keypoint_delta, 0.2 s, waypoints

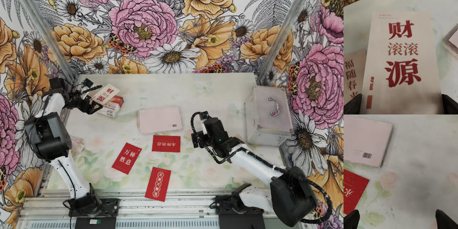R 144 858 449, -24 73 64, 94 2 33, 95. L -386 845 618, 49 72 50, 78 -10 -62, 89. Camera 966, 0 84 54, 100 0 0

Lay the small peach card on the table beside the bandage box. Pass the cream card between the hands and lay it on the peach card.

R501506495528497538548494489 L469490507479504541466492508
